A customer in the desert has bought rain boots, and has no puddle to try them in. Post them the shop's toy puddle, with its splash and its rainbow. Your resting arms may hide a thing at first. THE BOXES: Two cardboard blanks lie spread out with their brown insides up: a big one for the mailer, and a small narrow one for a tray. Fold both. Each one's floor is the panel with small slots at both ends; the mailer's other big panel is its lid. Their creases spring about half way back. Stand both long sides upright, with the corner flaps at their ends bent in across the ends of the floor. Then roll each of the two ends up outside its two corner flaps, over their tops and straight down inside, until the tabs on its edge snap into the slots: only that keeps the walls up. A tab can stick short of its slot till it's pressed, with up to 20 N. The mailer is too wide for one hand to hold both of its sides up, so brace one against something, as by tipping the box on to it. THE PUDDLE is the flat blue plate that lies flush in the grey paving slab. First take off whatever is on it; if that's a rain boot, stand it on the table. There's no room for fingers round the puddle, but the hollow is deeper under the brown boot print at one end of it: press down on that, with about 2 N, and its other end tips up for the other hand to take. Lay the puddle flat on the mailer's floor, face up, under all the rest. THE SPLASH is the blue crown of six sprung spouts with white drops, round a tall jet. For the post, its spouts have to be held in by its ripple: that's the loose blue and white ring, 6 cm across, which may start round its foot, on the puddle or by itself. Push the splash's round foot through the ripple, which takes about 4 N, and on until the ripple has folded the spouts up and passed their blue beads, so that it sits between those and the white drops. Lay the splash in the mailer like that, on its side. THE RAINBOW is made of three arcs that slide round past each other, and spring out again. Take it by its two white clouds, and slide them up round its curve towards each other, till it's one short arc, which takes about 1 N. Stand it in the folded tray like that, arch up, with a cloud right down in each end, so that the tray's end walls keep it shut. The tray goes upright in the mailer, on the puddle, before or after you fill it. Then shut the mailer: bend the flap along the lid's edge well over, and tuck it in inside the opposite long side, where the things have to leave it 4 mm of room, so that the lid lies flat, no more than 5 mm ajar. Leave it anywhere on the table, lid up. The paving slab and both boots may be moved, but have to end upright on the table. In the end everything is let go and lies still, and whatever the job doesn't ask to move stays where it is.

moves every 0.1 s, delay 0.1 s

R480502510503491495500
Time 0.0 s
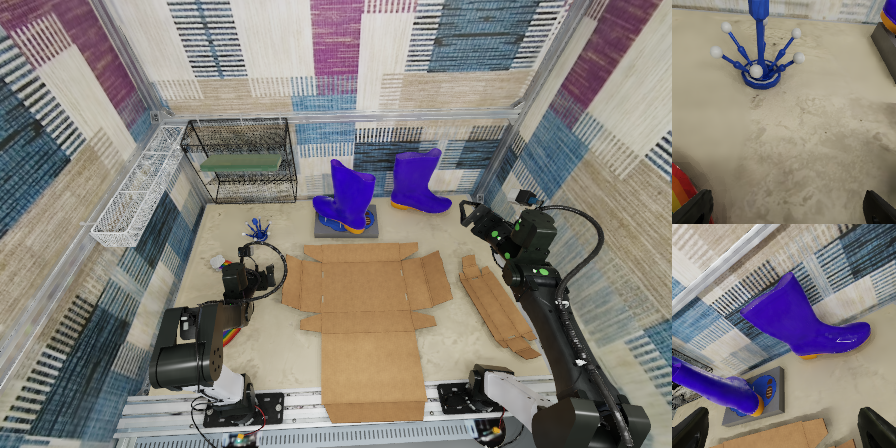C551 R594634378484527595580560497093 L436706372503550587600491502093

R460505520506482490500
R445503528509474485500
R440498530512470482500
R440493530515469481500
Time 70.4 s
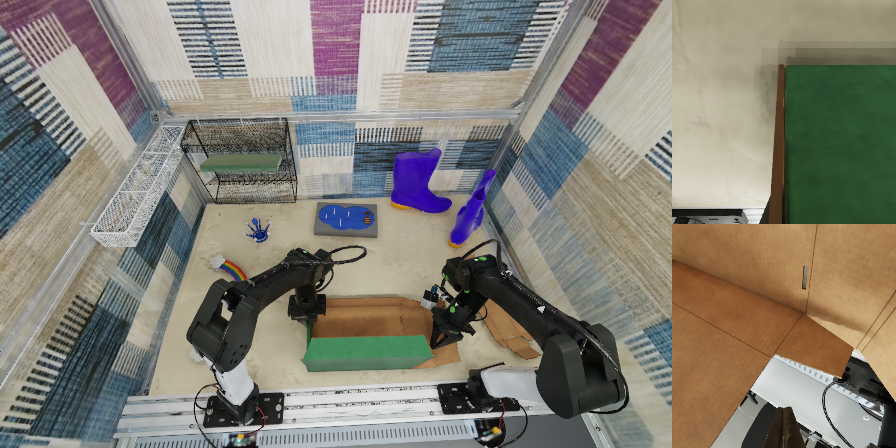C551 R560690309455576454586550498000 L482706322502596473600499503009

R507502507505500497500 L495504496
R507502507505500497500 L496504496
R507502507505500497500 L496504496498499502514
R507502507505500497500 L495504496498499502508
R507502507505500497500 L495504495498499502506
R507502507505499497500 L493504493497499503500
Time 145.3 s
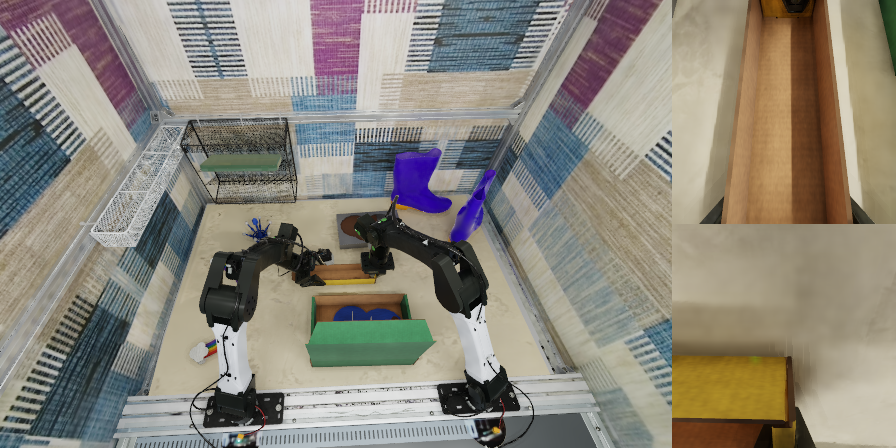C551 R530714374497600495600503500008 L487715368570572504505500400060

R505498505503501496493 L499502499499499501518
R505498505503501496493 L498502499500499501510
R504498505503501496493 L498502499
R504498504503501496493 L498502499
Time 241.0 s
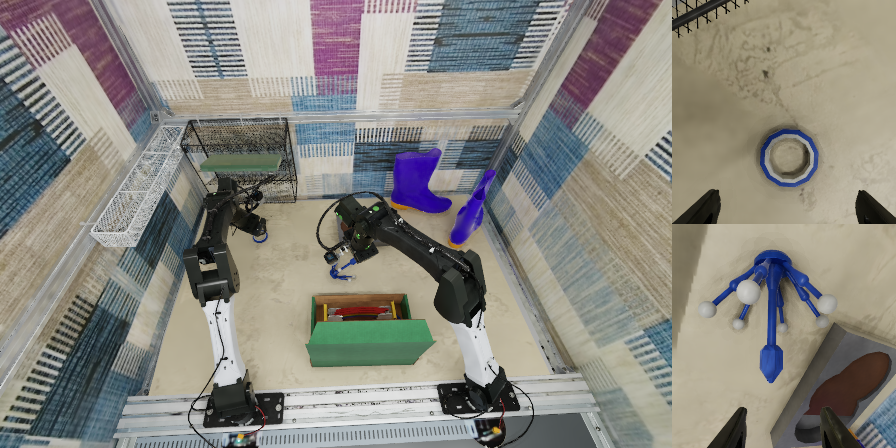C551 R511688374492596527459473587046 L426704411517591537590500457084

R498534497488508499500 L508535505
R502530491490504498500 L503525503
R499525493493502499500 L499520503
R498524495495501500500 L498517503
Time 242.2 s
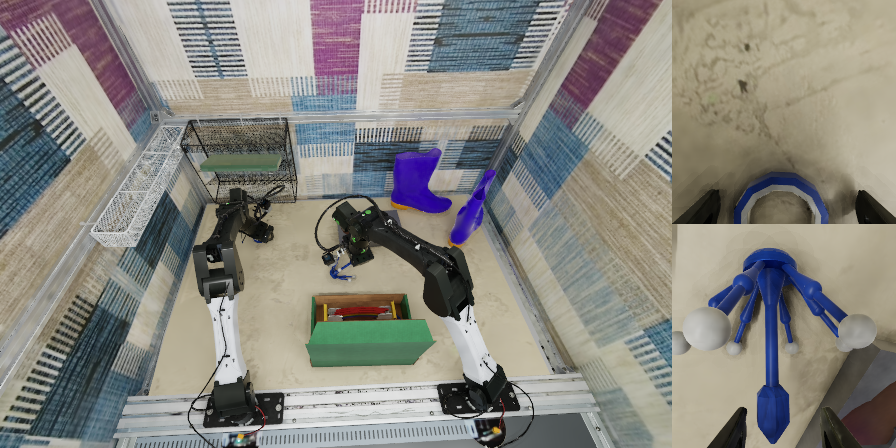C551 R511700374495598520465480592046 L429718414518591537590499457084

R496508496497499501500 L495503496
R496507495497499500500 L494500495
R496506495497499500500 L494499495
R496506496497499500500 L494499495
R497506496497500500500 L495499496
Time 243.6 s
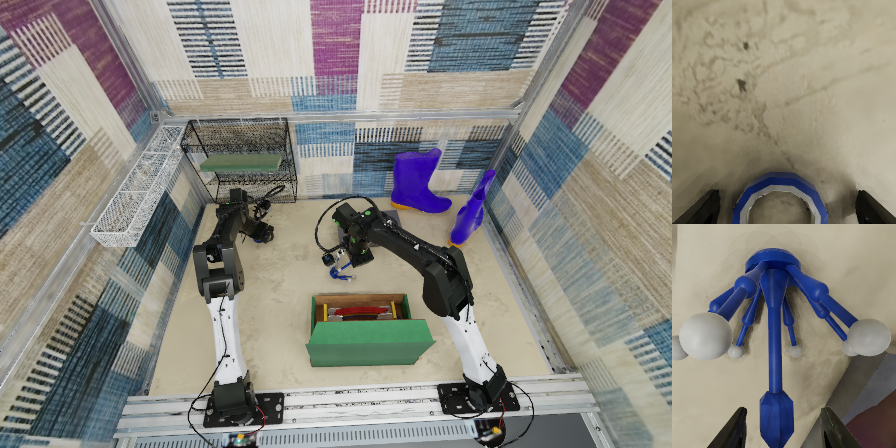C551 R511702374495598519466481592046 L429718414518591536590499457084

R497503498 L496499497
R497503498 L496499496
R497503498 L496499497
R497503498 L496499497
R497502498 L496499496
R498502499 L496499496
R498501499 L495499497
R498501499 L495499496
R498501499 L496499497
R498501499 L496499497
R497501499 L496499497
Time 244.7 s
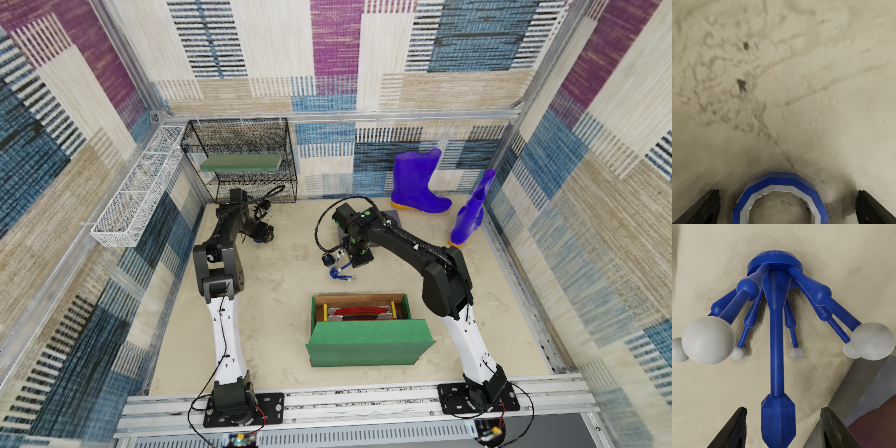C551 R511702374495598518465482592046 L429718414518591536590499457084

R498501499 L495499496
R499502499 L496499496
R499501499 L496499497
R499502499 L496499497
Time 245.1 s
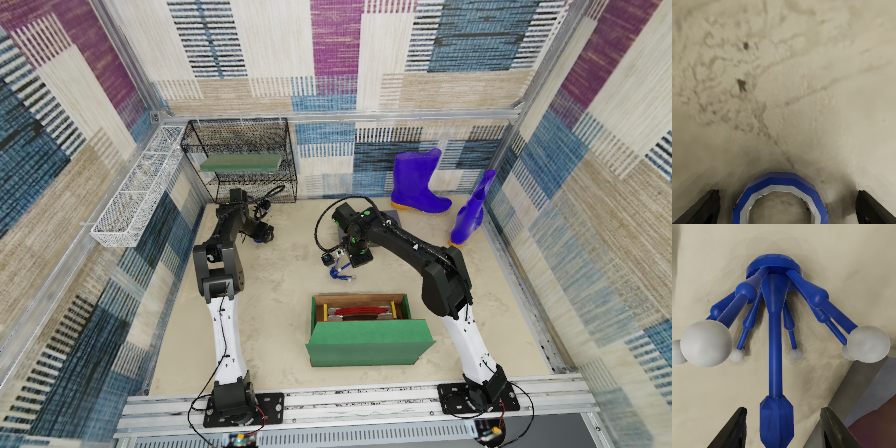C551 R510702374495598517465482592046 L429718414518591536590499457084

R499502499 L496499497
L496499497
L496499497
L496499497
L496499497
L496499497
L496499497
L497499497
L497499497
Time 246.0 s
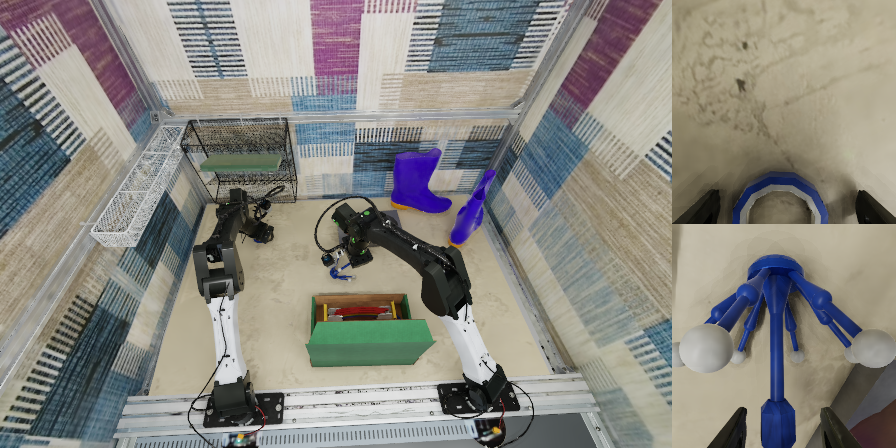C551 R510702374495598517465482592046 L429718414518591536590499456084

L497499497
L497499497
L497499497
L497499497
L497499497
L497499497
L497499497
L498499498
L499499498
hold
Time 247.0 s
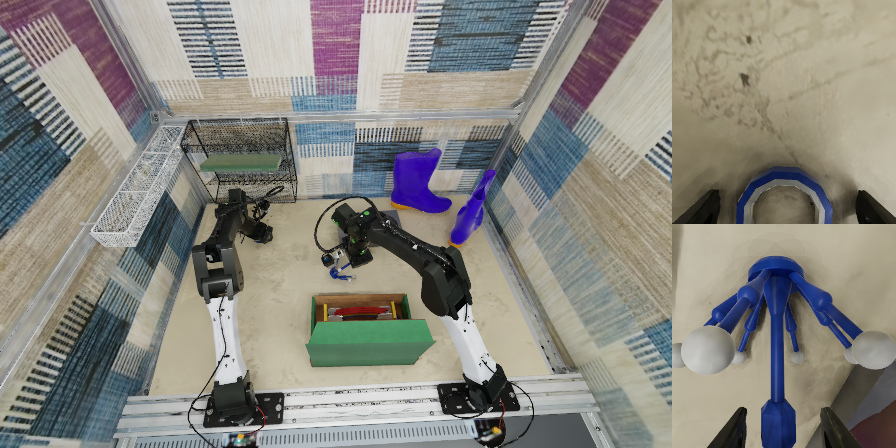C551 R510702374495598517465482592046 L428718413518592536590500457084

hold
R500499500500500500460 L500499499500500500460
R500499500500500500460 L501499499500500500460
R500499500500500500475 L502499499500501500464
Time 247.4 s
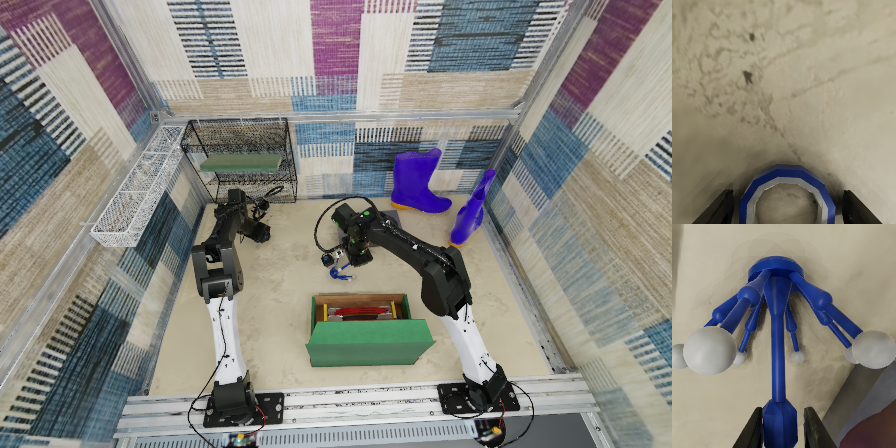C551 R510702374495598517465482592022 L427718413517592536590500457061

R500500500500500500481 L504499500501501500475
R500500500500500500481 L504499500501501500475
R500500500500500500481 L504499501501501500475
L504499502
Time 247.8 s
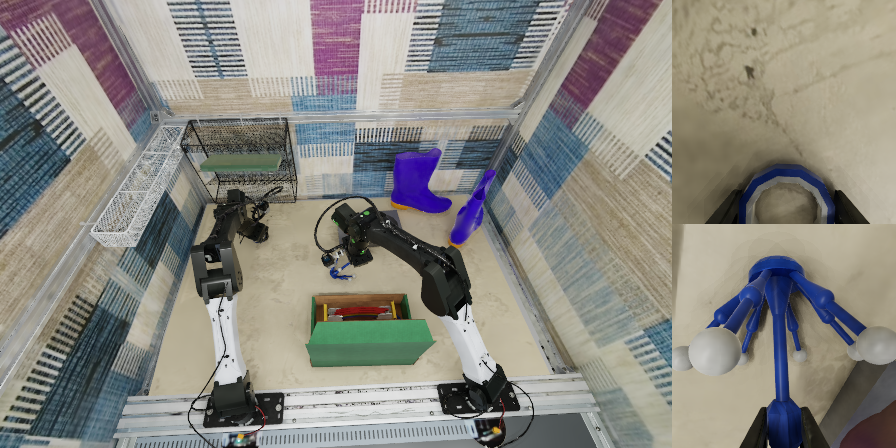C551 R510702374495598517465482592019 L427718412517592536590500457055

L504499502
L504499502
L504499502
L504499501
L504499501
L503499502
L503499501
L503499502
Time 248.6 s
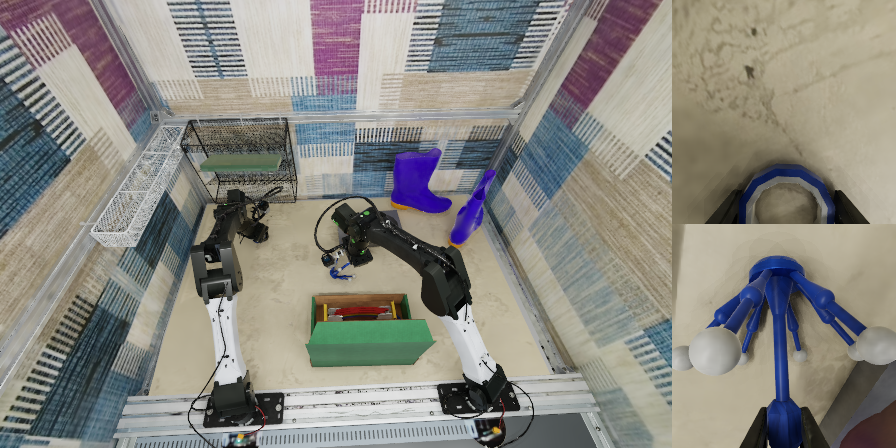C551 R510702374495598517465482592019 L427718412517592536590500457056

L503499501
L503499501
L503499502
L503499501
L503499502
L503499501
R501478501500500502490 L505470502
R501456503499500503490 L507442503502501499490
R509453500495502514490 L519437496507504495490
R520462493489503523490 L531445488513506490490
R533482484483504529490 L548462472515510485490
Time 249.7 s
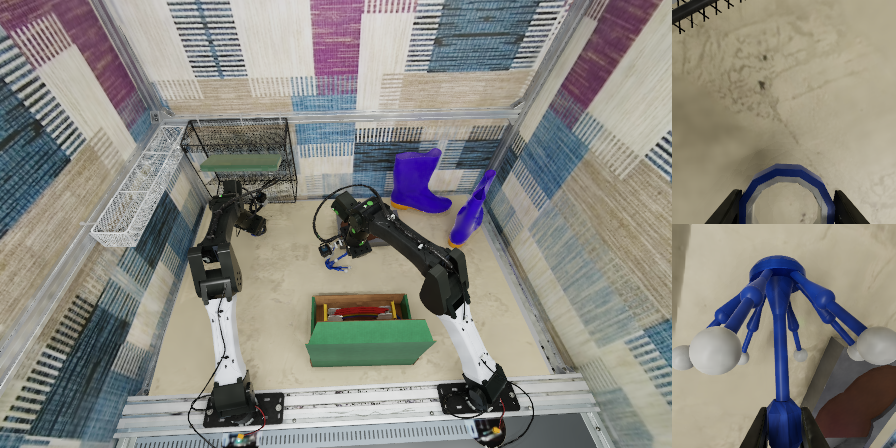C551 R510692374485598513468482593019 L429705409519591537590499456056

R529480488485504535490 L558464476521513482490
R517474491489503541490 L563457485527515480490
R508470492491502545490 L564450490530516478490
R506471491491501546490 L564446491531517477490
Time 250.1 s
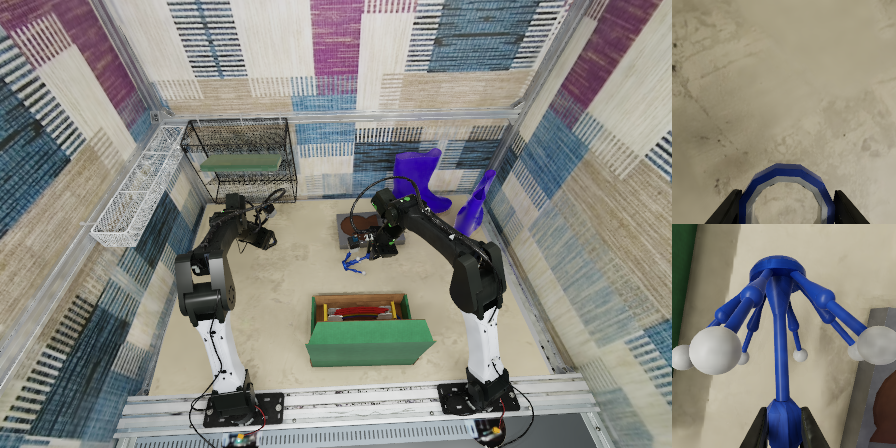C551 R525690372457590497481494598019 L445700394538582543583490446056

R507471490491501546490 L564446488530518476490
R510471490491502546490 L565447484528520476490
R512470489491502546490 L565447481526521476490
R507483489494501538490 L564446478525522477490
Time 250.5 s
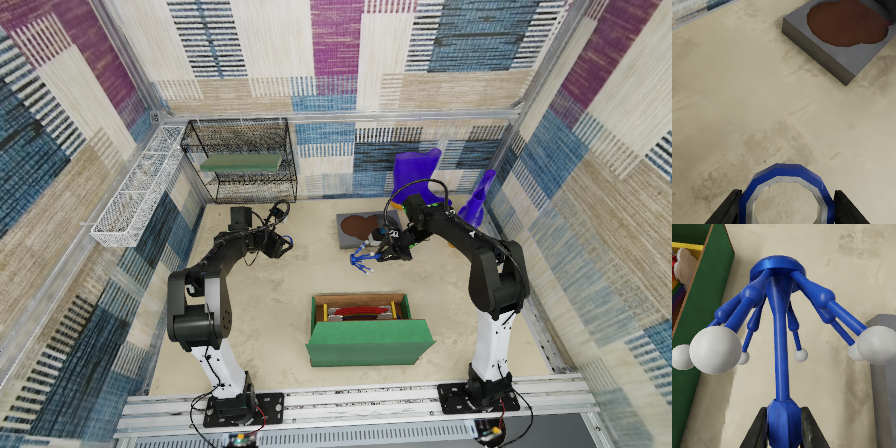C551 R531688371429570490488503599019 L460693386557565550573487433056

R502497490497500531490 L564446475524523477490
R497498492500499521490 L563446472524525477490
R495494495502499514490 L562446469523526478490
R497491499502500510490 L561446467522527479490
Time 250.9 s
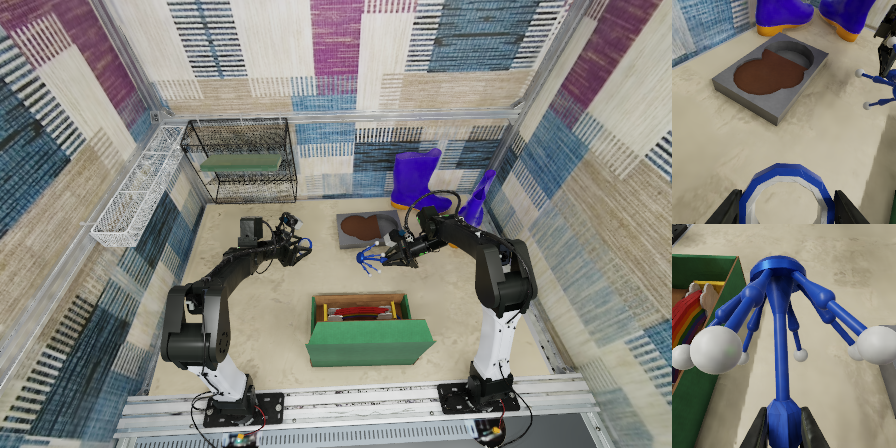C551 R535688369414550488489506599019 L478684377578544545555487418056

R498493498501500507490 L560446465521528480490
R499494496500500505490 L559449463521529480490
R500495495499500505490 L558453462520529481490
R501495495499500504490 L547472475516521486490
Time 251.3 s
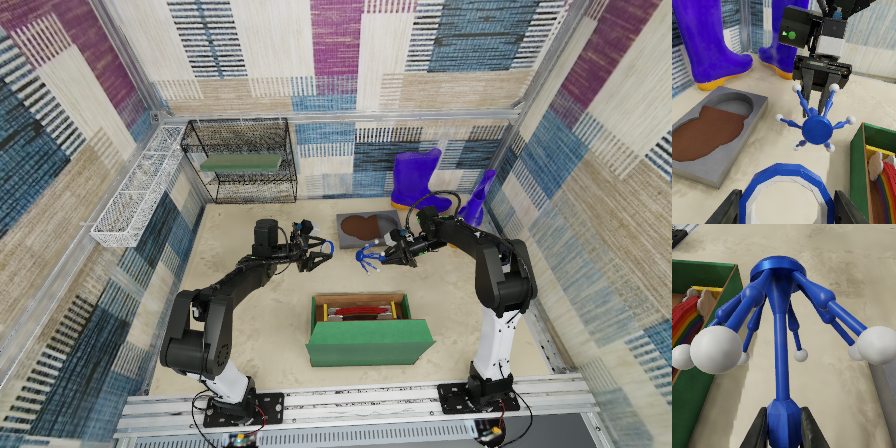C551 R534687370413547489489503599019 L498673365594521526528493404056

R501495495498500504490 L537488490512513490490
R500496495498500504490 L528504502507507494490
R500496495498500504490 L525513506504504496490
R500495495498500504490 L526514505504502497490
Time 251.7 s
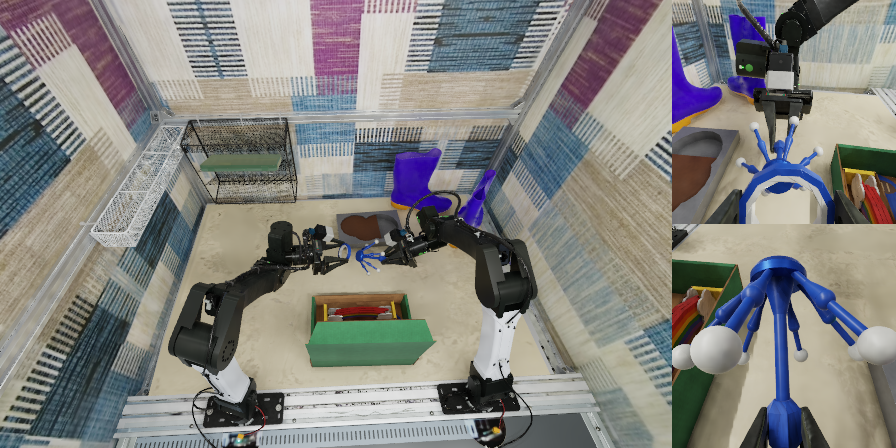C551 R534687370413547489489502599019 L508674363598514516517498401056

R501495495498500504490 L526512505505501497490
R501495495498500504490 L519507504505500497490
R501496495498500504490 L511502504504500498490
R500496495498500504490 L505497504504500498490
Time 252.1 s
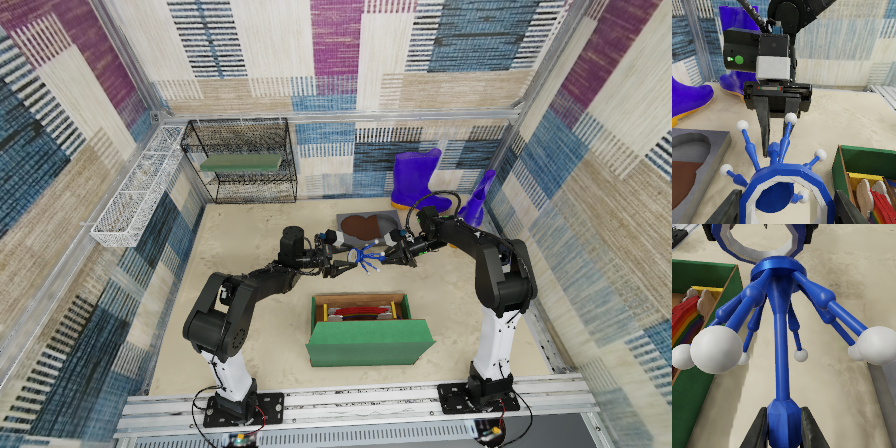C551 R534687370413547489489502599019 L513678363598513516516499401056

R500496495498500504490 L505496504504500498490
R500496495498501504490 L505496504504500498490
R501496495498501504490 L505496503504501498490
R501496495498501504490 L505496503503501498490
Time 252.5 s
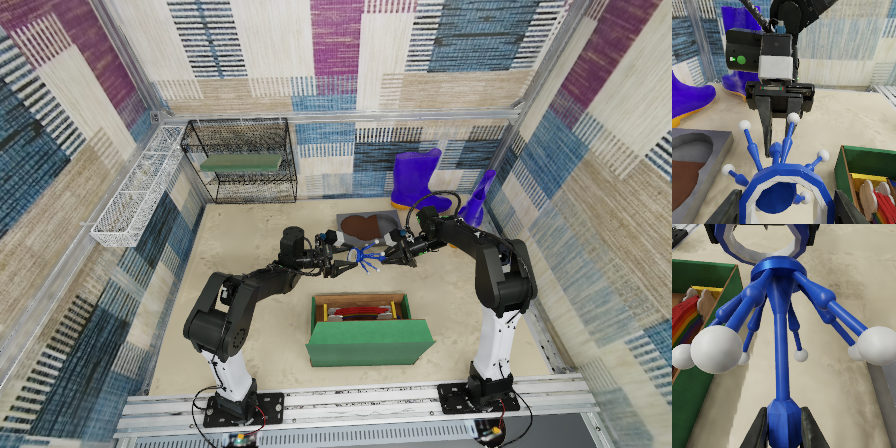C551 R534687370412547489488502599019 L513678364598513517517499401056

R501494495498500504490 L505497502503501498490
R501494495498500504490 L505497502503501498490
R501494495498500504490 L505497502503501498490
R500494495497501504490 L505497502503501498490
R500494495497501504490 L505497502503501498490
R500494495497501504490 L504498502
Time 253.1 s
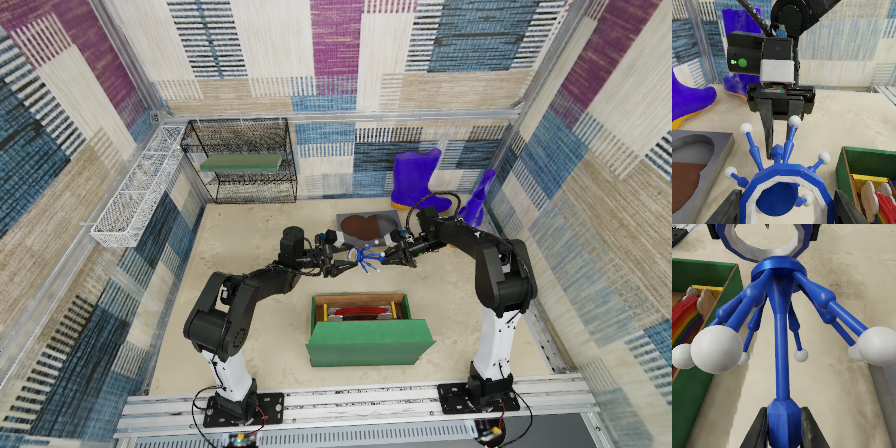C551 R534687369412547489488502599019 L513677364598513517517500401056

R501494496498501504490 L504498502
R501494496498501504490 L504499502
R501494495498500504490 L504499502
R500494495497500503490 L504499502
R500494495497500504490 L504499501
R501494495497501504490 L504499502
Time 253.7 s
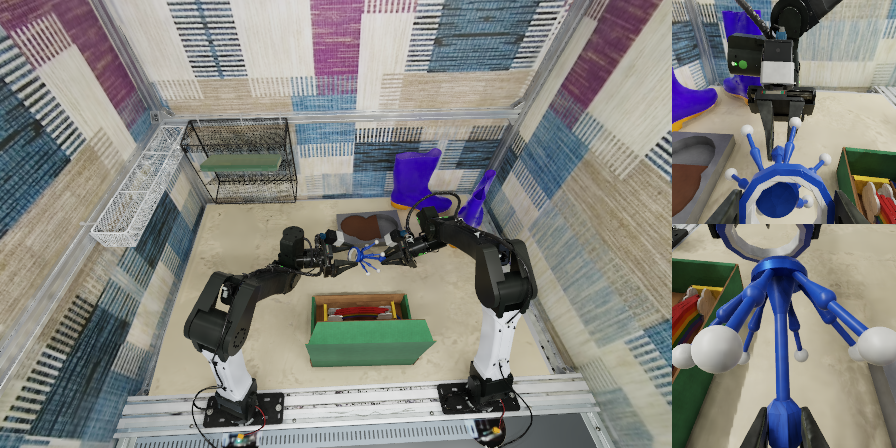C551 R534687369412547489488502599019 L513677364598512517517501401056

R501494496498501504490 L504499502
R500494496498501503490 L504499501
R500494496498500504490 L504499501
R501494496498501504490 L504499501
R501494496498501503490 L504499501
R501494496498501503490 L504499501
R501494496498500503490 L503499501
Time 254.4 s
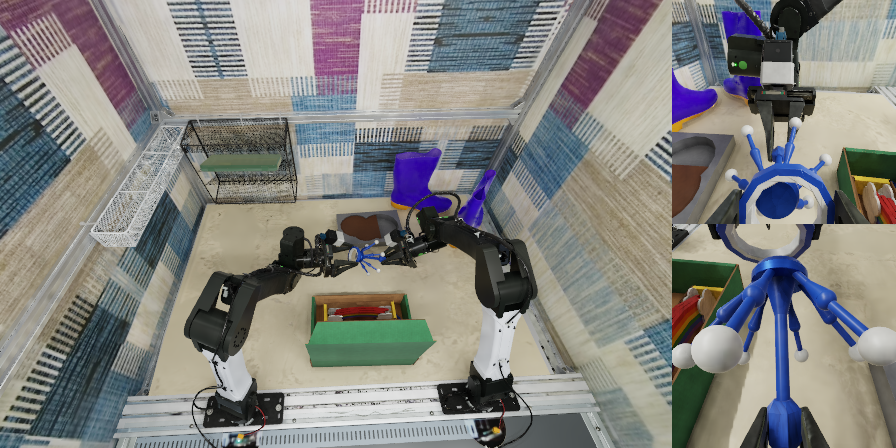C551 R534687369412547489488502599019 L514677364598512517517501401056

R501494496498501503490 L502498502
R501494496498501503490 L501497502
R501494496498501504490 L501497501
R501494496498501504490 L501497501
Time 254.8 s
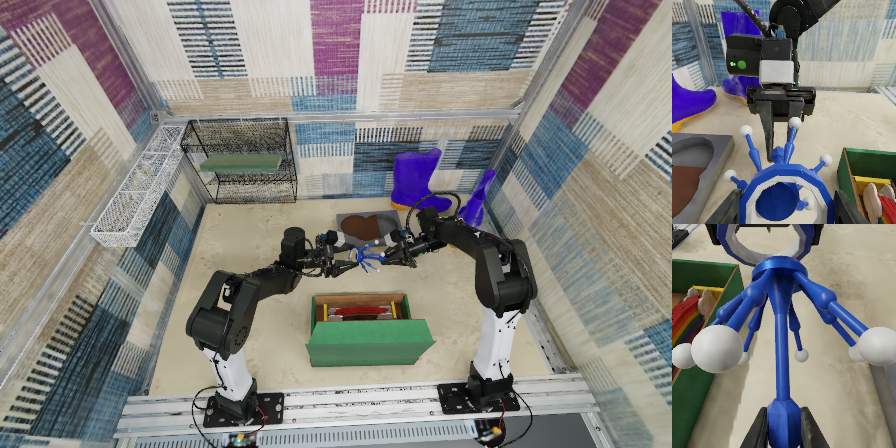C551 R534687369412547489488502599019 L514678364598512516516501401056

R501494496498501504490 L501497501
R500494496498500503490 L501497501
R500494496498500503490 L501497501
R501494496498501503490 L501497501
R501494496498501503490 L501497501
R501494496498501504490 L501497501
R501494496498501504490 L501497501
R501494496498501503490 L501497501
R501494496498500503490 L501498501
R501494496498500503490
R501494496498501503490
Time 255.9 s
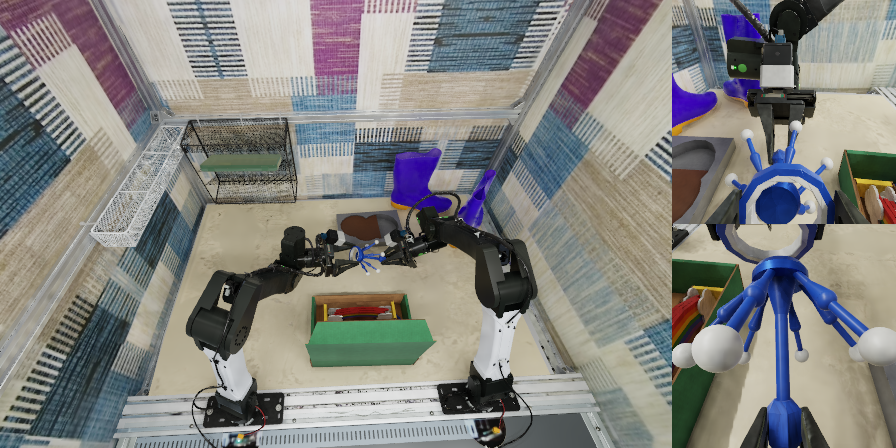C551 R534687369412547489488502599019 L514677364598511516516502401056

R500494497498501504490
R501494497498501504490
R501494497498501504490 L500503501
R501494496498501503490 L501506502
R500494496498500503490 L501505502
R500494496498500504490 L501505502
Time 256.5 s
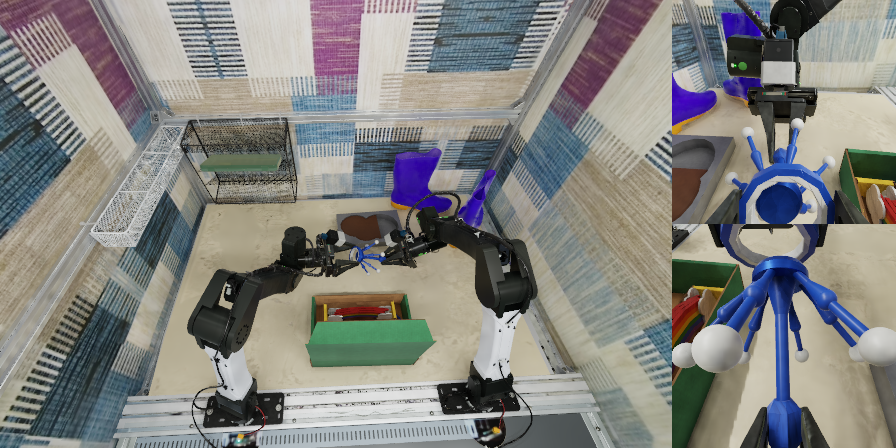C551 R534687369412547489488502599019 L515679365598512516516501401056

R501494496498501504490 L501504502
R501494497498501504490 L501503501
R501494496498501503490 L500502500
R500494496498500504490
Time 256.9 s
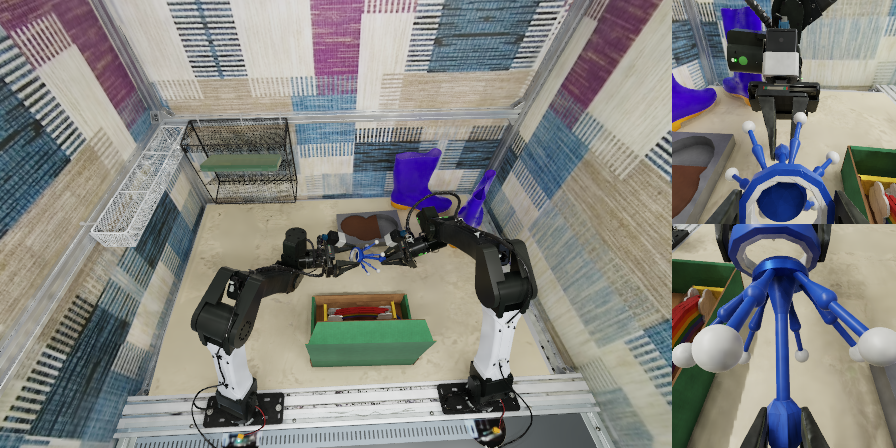C551 R534687369412547489488502599019 L515680365598511516516501401056

R500494496498500504490
R501494496498501503490
R501494496498501503490
R501494496498501504490
R501494496498501503490
R501494496498501503490
R500494496498501503490
R501494496498501503490
R501494496498501504490
R501494496498501503490
R501494496498501503490
R501494496498501503490
R501494496498501503490
R501494496498501503490
R500495496498500503490
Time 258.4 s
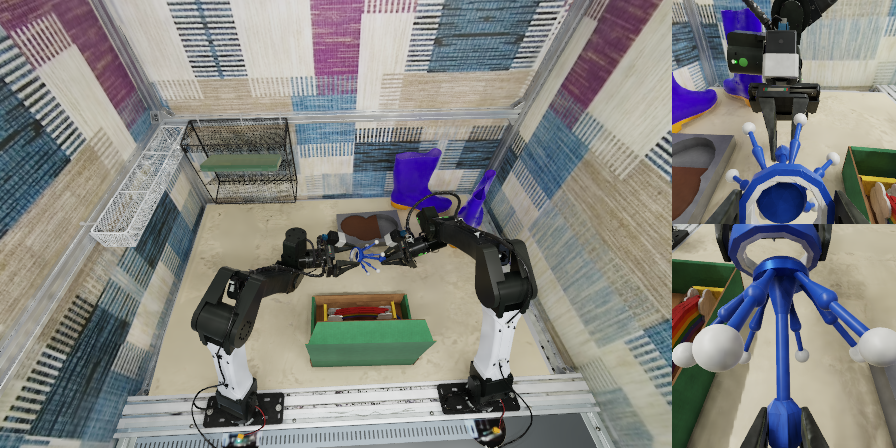C551 R534687369412547489488502599019 L515680365598511516516502401056

R500494497499500503490
R500494498
R500495498
R501496499
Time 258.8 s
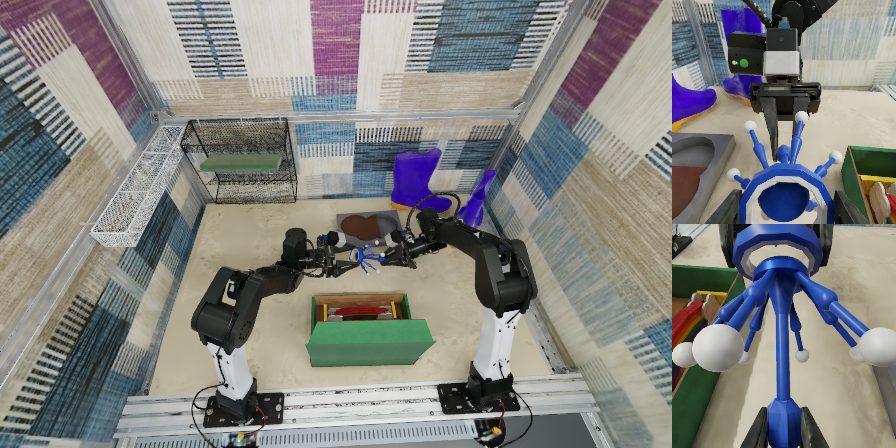C551 R534687369411545488488504599019 L515680365598511516516502401056

R501496499
R501496499
R501496499
R501496499
R501496499
R501496499
R501496499
R501496499
R501497499
R501497499
R501497499
R501496500
R501496500
R501496500
R501496500
R500496500
R500496499
R500496500
R500496500 L503498502
R500496500 L505495504
R500496499 L508496504
R500496500 L511497505
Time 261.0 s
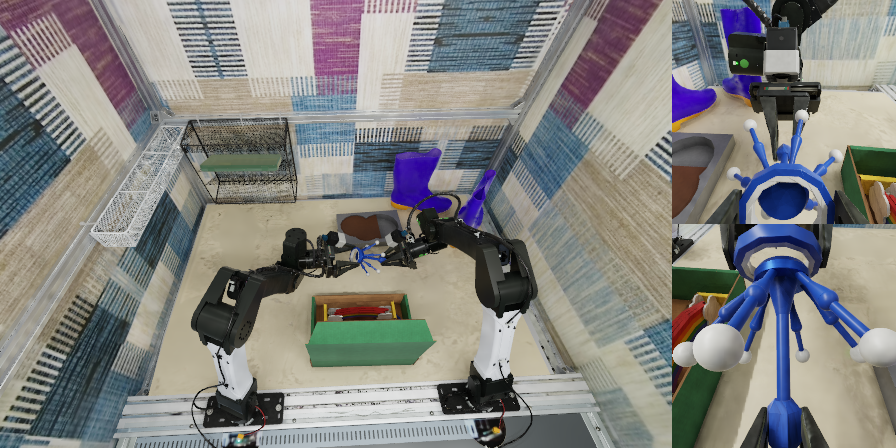C551 R534687368411544488488504599019 L515680365598511516516502401056

R500497500 L510498506
R500497500 L510502507
R500497499 L509506507
R500498499 L510508507
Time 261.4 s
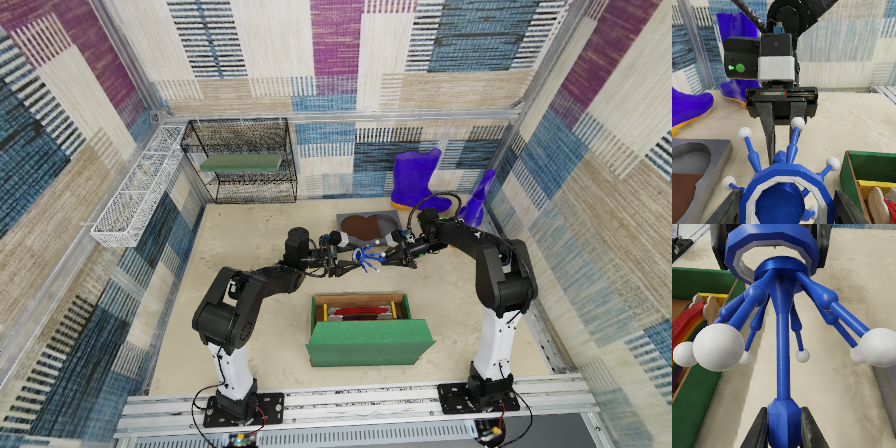C551 R534687369411544488489504599019 L517679365598511515515503401056

R499498499 L509508506
R499497499 L508508505
R498497499 L507507505
R498497499 L507507505
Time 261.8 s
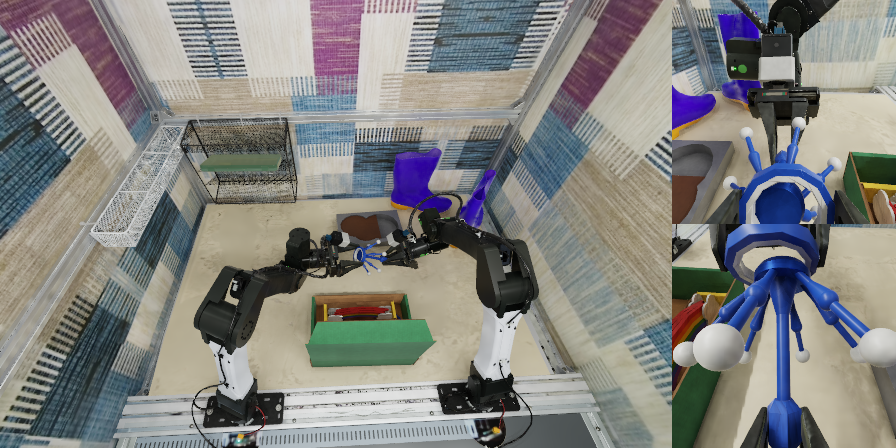C551 R535687369411544489489504599019 L518679365598510516516504401056

R498497499 L506507505
R498497499 L507507504
R498497499 L507507504
R498497499 L507507504
R498497499 L507507504
R498497499 L507507504
R498497499 L506507504
R496496498 L504505502
R495495497 L503504501
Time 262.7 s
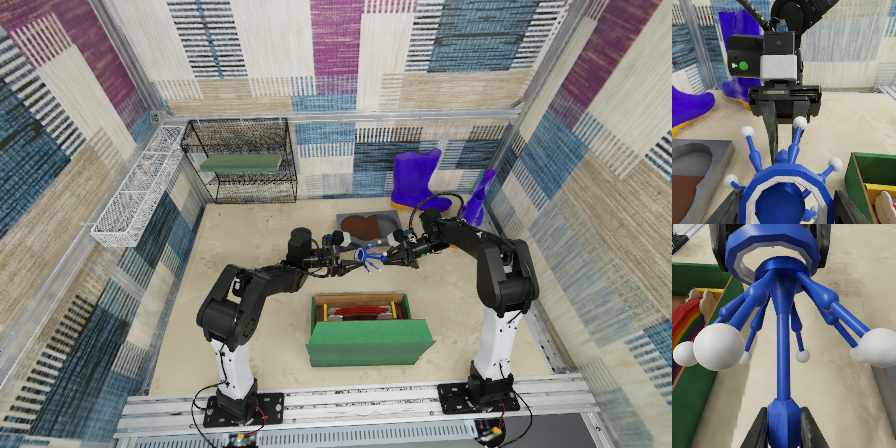C551 R536688369412546490491504599019 L518680366598510516516503401056

R495494497 L503503500
R495494497 L503503500
R494494497 L503503500
R494494497 L503503500
R495494497 L503503500
R494494497 L502502500
R494494497501498502490 L502502500
